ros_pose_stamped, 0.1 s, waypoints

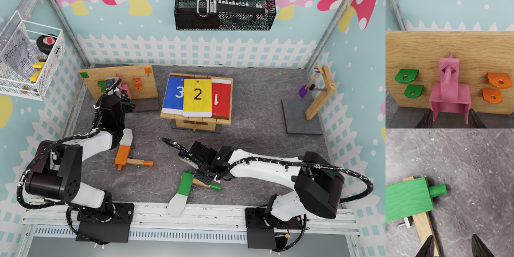R 156 -44 67, 24 21 -95, 89 -44 13, 40. L 426 297 174, 94 21 -26, 21 -98 -2, 37. Camera -139 -19 922, 48 2 -87, 4 -100 0
right_pose: {position: {x: 0.1565, y: -0.0440, z: 0.0667}, orientation: {x: -0.834, y: -0.527, z: -0.162, w: 0.026}}
right_gripper: {position: 0.0396}
left_pose: {position: {x: 0.4261, y: 0.2972, z: 0.1740}, orientation: {x: -0.790, y: -0.081, z: -0.604, w: 0.072}}
left_gripper: {position: 0.0366}

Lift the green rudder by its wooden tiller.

right_pose: {position: {x: 0.1405, y: -0.0482, z: 0.0613}, orientation: {x: -0.811, y: -0.567, z: -0.134, w: 0.050}}
right_gripper: {position: 0.0399}
left_pose: {position: {x: 0.4246, y: 0.2974, z: 0.1747}, orientation: {x: -0.789, y: -0.085, z: -0.605, w: 0.074}}
left_gripper: {position: 0.0377}
